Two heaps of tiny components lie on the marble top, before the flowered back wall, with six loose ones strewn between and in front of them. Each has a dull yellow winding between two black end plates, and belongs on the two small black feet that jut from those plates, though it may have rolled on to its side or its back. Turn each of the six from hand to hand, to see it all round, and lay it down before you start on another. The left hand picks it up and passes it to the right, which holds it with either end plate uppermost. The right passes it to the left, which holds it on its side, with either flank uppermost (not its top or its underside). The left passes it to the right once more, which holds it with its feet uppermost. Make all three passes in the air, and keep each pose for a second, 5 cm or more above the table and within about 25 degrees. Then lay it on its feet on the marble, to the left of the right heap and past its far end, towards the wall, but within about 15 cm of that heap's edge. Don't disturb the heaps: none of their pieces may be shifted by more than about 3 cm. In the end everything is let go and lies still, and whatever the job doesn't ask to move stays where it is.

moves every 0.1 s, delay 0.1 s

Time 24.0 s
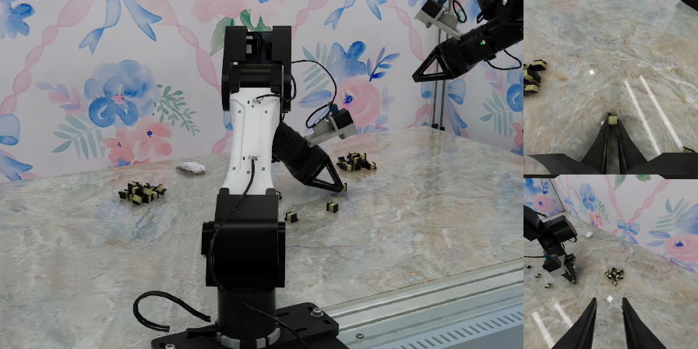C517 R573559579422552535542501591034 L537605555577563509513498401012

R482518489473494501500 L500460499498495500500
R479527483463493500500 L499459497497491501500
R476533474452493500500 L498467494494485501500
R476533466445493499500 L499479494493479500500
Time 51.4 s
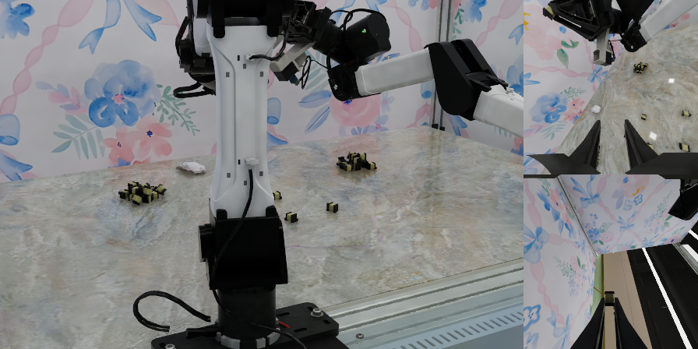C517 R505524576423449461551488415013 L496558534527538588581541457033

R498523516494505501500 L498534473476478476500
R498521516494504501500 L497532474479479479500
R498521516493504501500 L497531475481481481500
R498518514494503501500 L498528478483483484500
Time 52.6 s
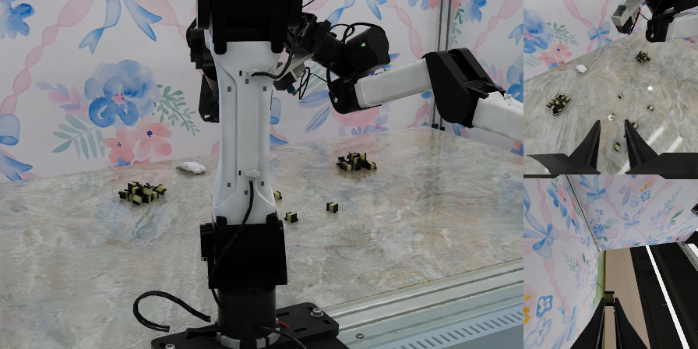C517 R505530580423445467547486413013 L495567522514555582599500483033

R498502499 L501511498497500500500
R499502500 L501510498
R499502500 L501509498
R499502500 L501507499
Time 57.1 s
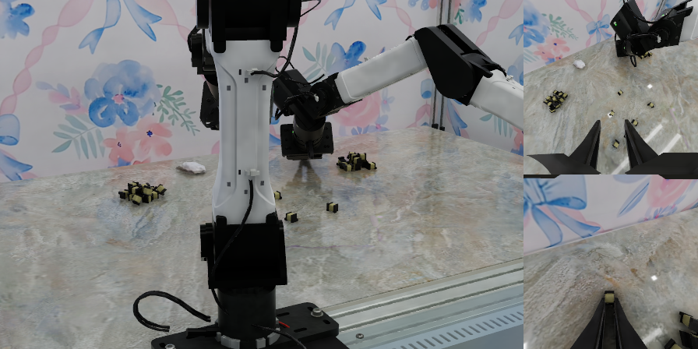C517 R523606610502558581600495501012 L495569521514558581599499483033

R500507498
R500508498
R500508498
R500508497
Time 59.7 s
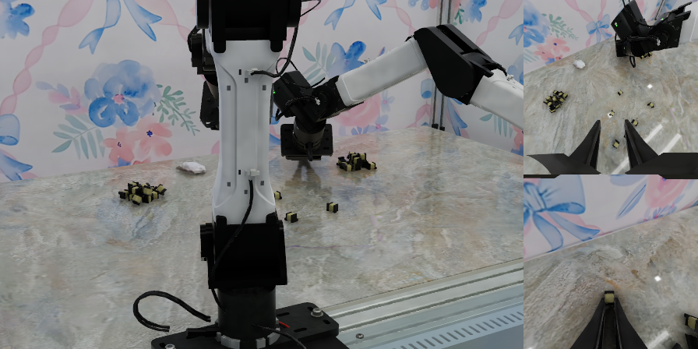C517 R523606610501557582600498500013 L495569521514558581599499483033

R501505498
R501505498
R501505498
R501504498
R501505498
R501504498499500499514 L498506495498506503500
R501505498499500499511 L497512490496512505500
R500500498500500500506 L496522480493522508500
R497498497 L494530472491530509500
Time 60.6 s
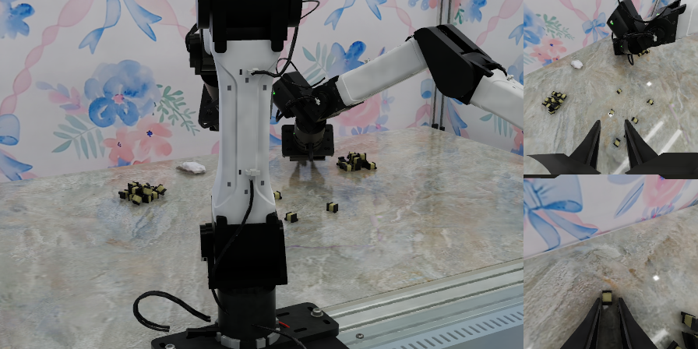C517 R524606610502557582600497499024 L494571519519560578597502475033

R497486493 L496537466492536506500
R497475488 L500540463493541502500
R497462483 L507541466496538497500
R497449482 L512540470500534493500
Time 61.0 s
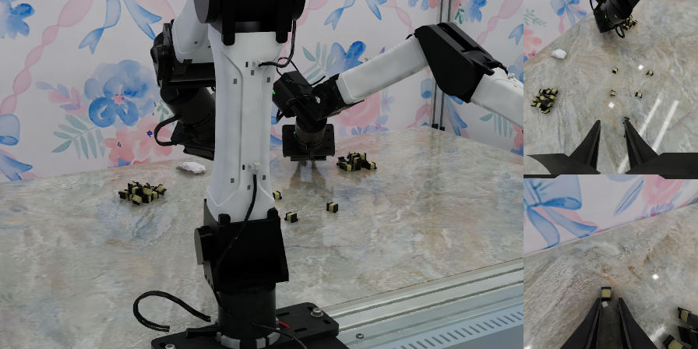C517 R525606607503560580600494500024 L488584511537568563585503447033

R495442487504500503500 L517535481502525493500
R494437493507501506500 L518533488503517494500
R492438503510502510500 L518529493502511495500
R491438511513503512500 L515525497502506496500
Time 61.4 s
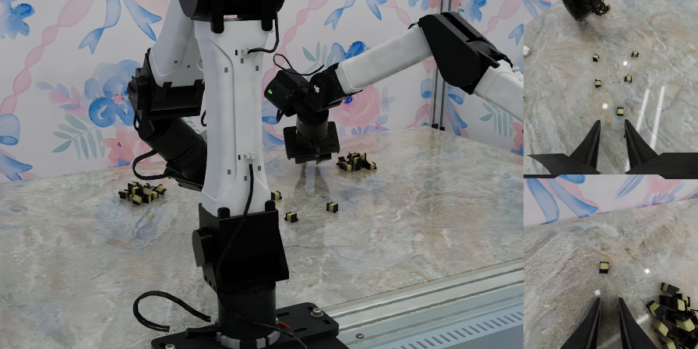C517 R527606598506567574599485505024 L491595507551566555574499433033

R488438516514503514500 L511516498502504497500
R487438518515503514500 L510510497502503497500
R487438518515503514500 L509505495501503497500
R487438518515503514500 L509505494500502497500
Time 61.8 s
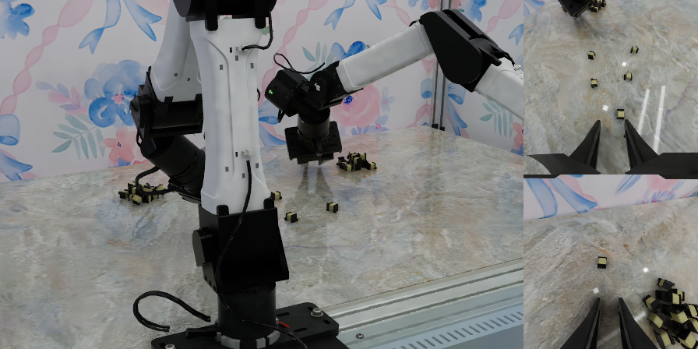C517 R527606598507568573599485505024 L491597509551564556573501432033

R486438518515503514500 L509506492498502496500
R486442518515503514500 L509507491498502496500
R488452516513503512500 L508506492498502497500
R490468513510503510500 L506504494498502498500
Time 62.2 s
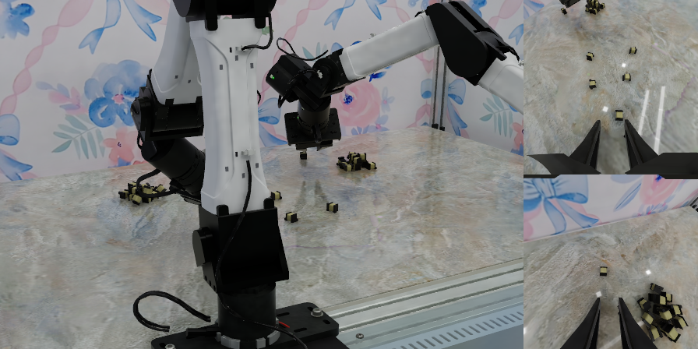C517 R526595600503563578600491503024 L493598507553564555572499431033

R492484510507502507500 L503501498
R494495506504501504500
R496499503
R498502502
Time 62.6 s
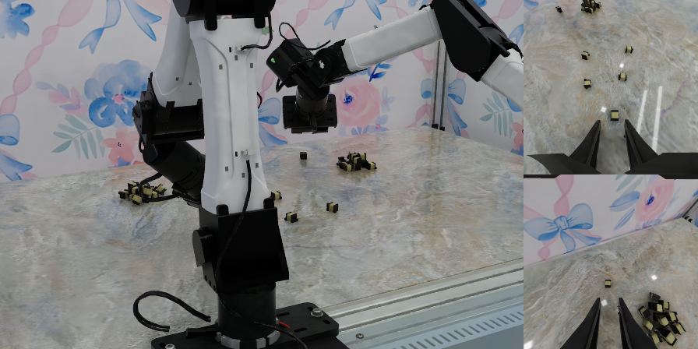C517 R524590602501558582600496501024 L494599507555564555571499430033

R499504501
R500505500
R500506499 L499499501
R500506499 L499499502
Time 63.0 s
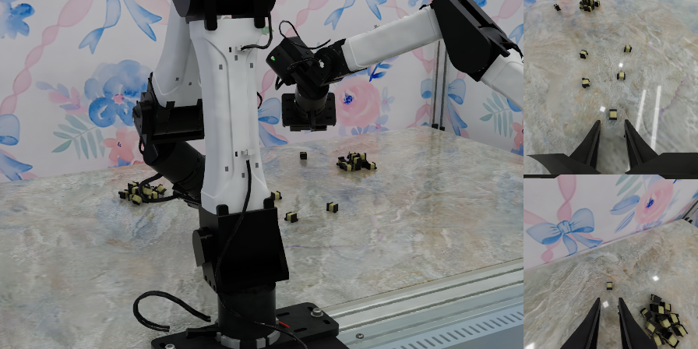C517 R523589603501557582600497501024 L494599506555564554571498430033

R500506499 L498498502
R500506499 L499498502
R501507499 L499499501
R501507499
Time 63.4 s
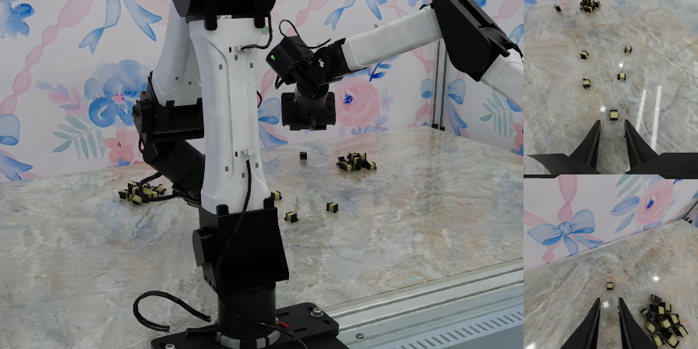C517 R523589603501557582600498501024 L494599507555564554571498430033

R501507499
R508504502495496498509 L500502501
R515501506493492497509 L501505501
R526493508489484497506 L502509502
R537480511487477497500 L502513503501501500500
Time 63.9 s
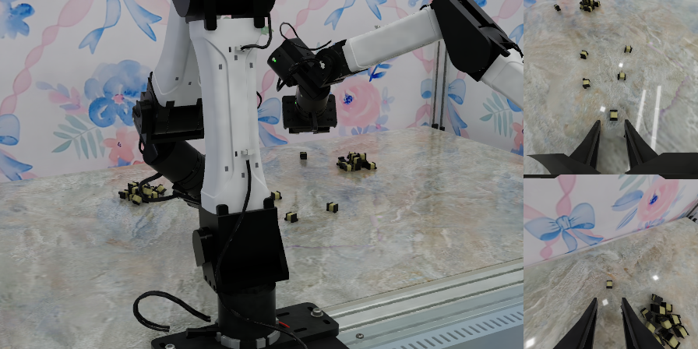C517 R527595602500563578600493506032 L494599507555564554571498430033

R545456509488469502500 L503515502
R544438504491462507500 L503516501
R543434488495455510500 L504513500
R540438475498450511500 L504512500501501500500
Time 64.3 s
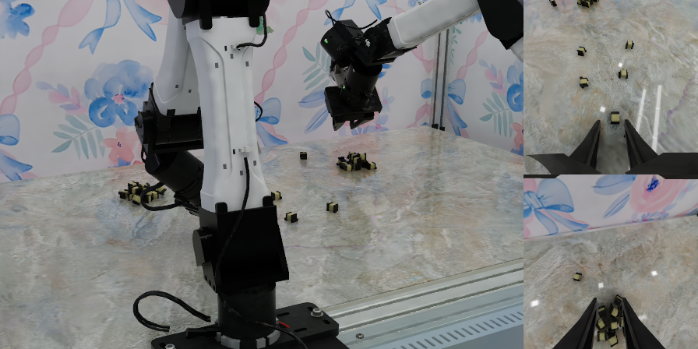C517 R548585606482574565595496530032 L495604508556564553570498429033

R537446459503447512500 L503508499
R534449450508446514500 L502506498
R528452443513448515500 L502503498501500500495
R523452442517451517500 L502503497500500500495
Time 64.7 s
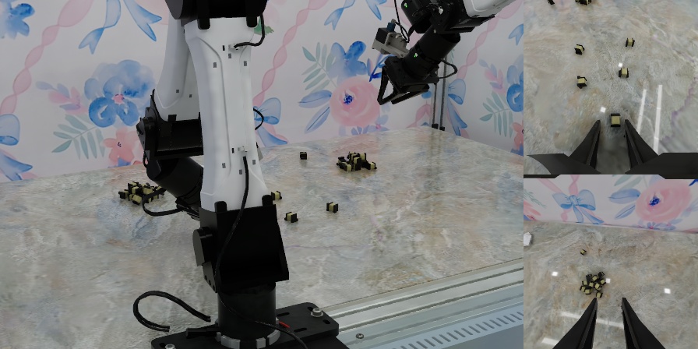C517 R565574597456573552579505561032 L495605508556564553570499428032

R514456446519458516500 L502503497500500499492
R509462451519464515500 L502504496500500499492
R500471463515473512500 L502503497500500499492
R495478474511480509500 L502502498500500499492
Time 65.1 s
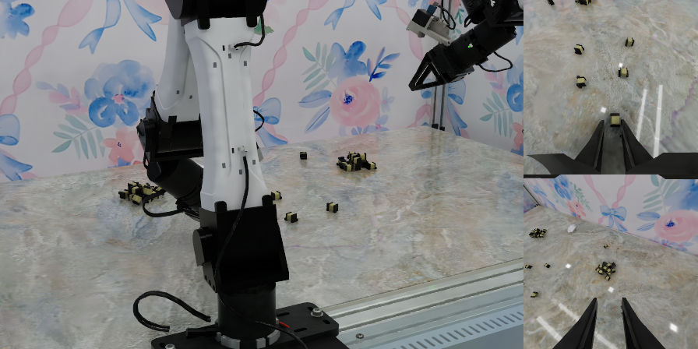C517 R575564583430559541553504585032 L495606508556563553570499428020

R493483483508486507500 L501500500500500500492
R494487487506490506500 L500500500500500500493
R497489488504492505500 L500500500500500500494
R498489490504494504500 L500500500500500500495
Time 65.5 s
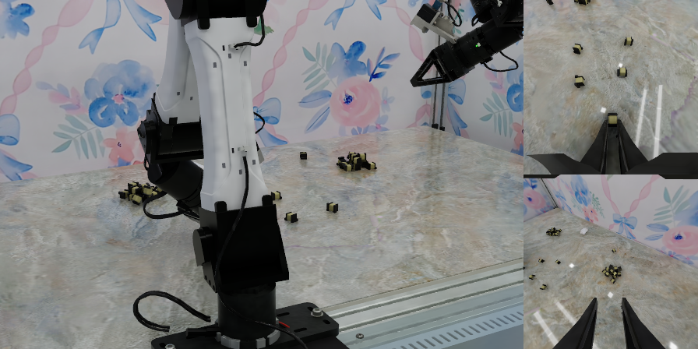C517 R573562581426556537546502589032 L495606508556563554570499428012

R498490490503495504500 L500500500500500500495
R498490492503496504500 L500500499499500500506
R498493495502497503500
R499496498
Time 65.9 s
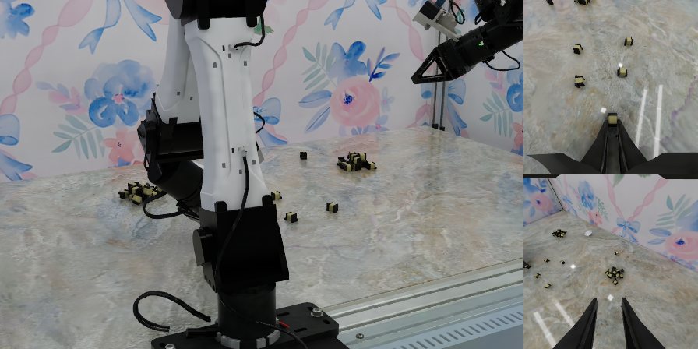C517 R573560579422552536542501591032 L495606508556563554570499428012

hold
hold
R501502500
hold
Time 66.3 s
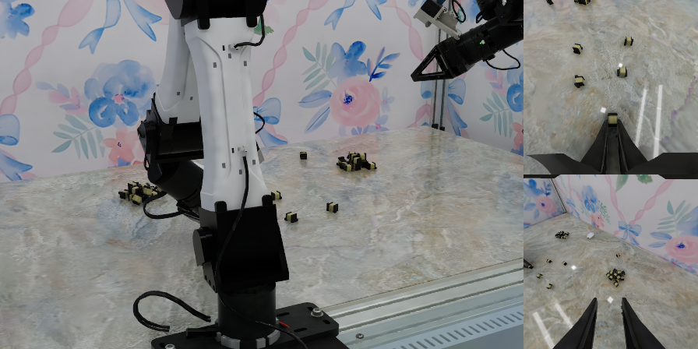C517 R573560579422551535541501591032 L495606508556563553570499428012

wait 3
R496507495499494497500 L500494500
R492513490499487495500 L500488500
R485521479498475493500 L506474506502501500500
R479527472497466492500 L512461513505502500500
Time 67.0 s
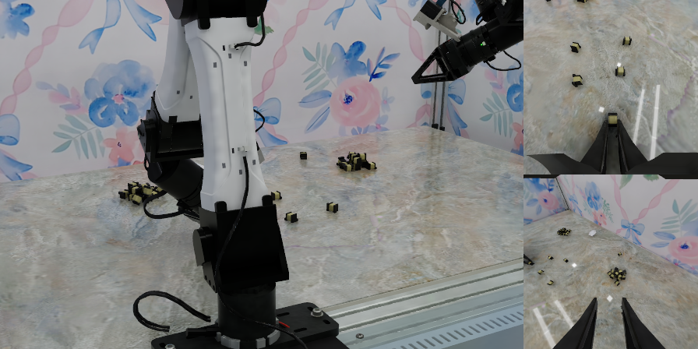C517 R572561577421554529534498594032 L496605506557564551569496428012

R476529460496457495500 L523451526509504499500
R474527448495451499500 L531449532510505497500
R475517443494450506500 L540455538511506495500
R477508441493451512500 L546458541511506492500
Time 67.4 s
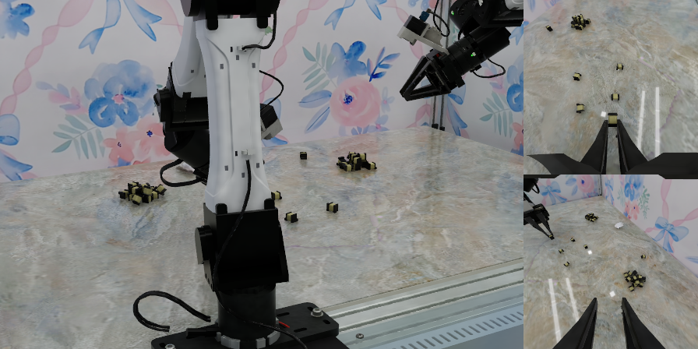C517 R565569569418557494492498600032 L506592514562560551563500423013

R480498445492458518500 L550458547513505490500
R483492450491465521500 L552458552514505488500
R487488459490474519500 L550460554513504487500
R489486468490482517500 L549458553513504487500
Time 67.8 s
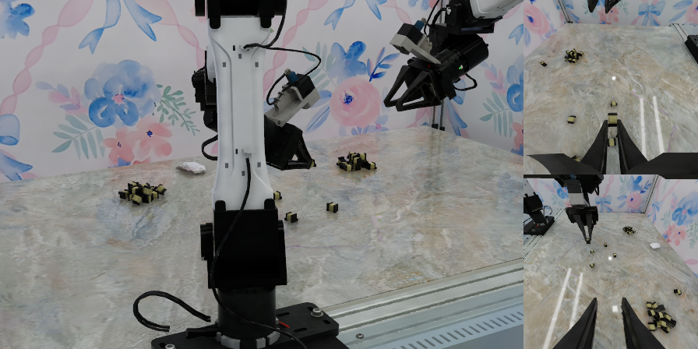C517 R559569558418544462455494589032 L524583527572549549556501417013

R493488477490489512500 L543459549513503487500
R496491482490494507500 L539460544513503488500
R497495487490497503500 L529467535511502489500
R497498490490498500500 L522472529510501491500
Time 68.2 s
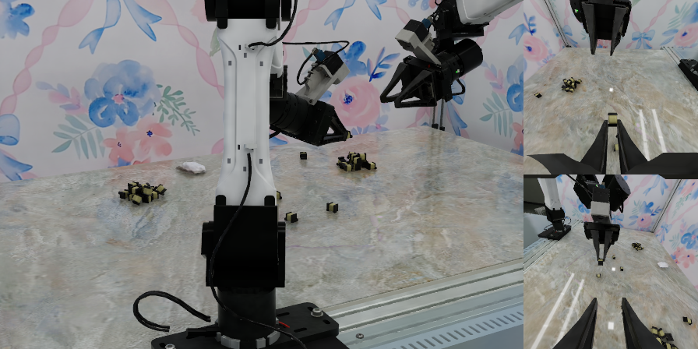C517 R557566555418535455449489585032 L538575539579538549552501415013

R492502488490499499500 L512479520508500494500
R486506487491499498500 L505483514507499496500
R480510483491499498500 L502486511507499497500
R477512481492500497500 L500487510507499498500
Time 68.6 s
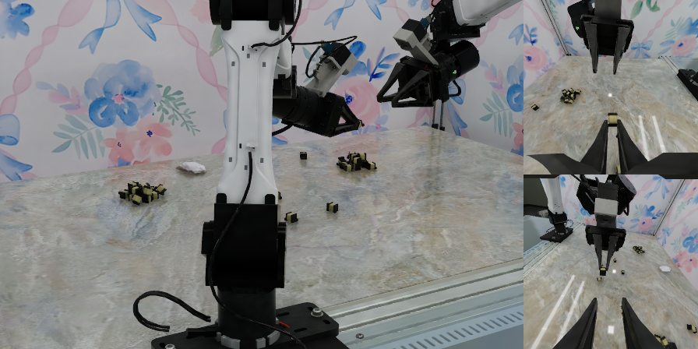C517 R554567552419533452447490584032 L541573541580534549552500415013

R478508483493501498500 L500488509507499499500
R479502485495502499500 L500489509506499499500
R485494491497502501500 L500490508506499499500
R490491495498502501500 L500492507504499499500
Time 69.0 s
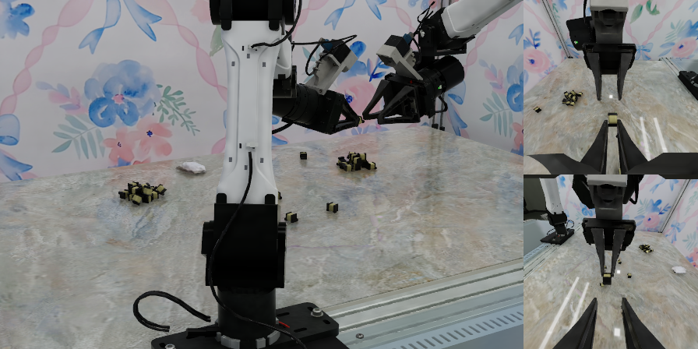C517 R548572547420533451446495584032 L541571543581531550552502415013

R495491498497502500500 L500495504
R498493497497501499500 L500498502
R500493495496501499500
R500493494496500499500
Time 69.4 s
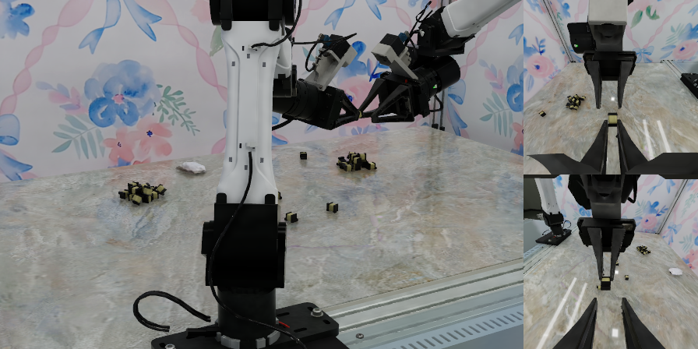C517 R546571548419533452447493585032 L541569544581529551553504415013

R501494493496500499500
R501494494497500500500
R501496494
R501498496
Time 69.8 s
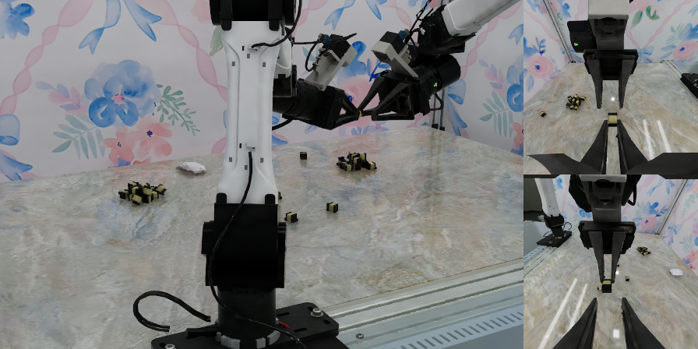C517 R546570547418532452448495585032 L541569544581529551553504415013

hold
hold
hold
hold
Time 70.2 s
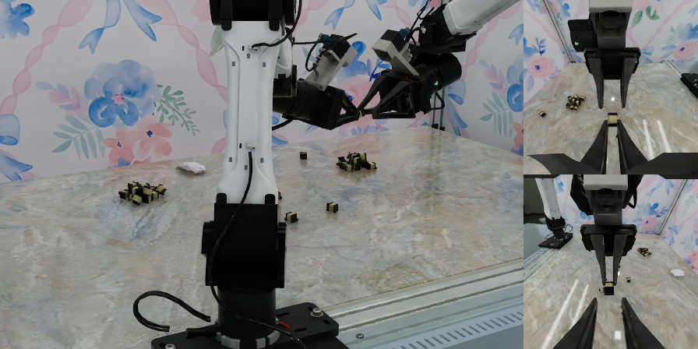C517 R546570546418531451448496585032 L541569544580530552553504415013

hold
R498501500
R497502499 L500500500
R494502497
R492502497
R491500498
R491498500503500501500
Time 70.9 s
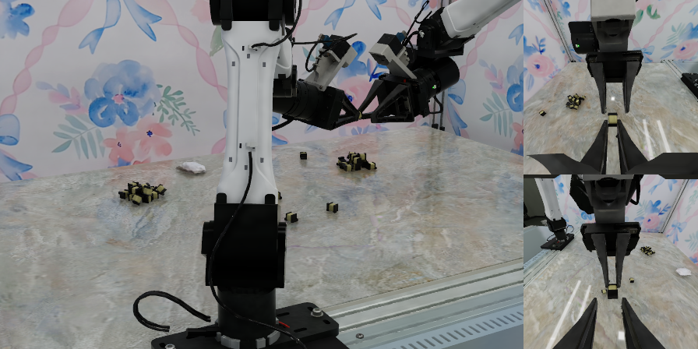C517 R545571544419531450447499585033 L541570544580530551553504415013

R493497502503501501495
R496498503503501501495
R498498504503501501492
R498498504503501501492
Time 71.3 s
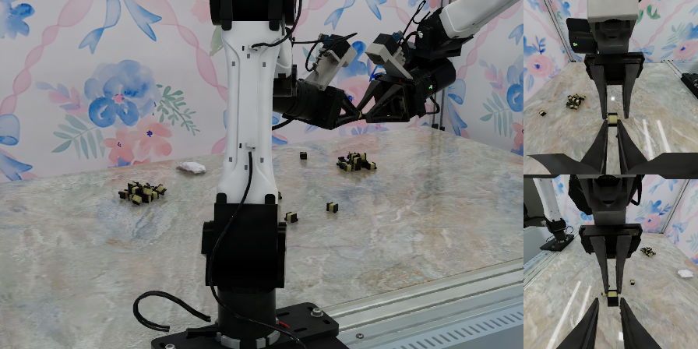C517 R544571543419531450447499585026 L541569544580530551553504415013

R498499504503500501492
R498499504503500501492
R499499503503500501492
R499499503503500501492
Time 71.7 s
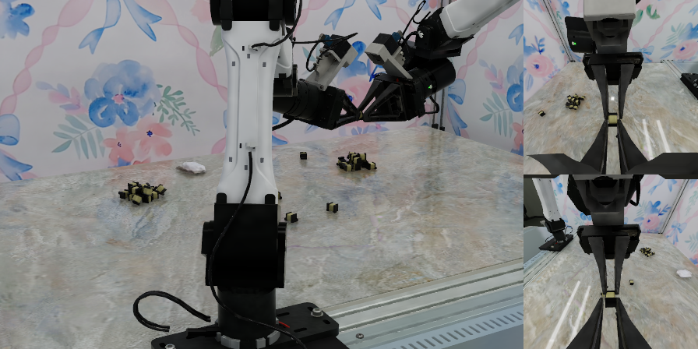C517 R543571544419531451448498585014 L541569543581530551552504415013

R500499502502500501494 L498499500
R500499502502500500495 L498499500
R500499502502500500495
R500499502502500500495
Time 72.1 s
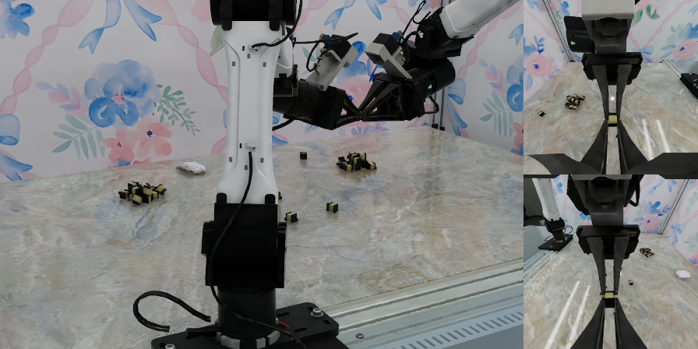C517 R543571544419531451448498585012 L541569543581530551553504415013

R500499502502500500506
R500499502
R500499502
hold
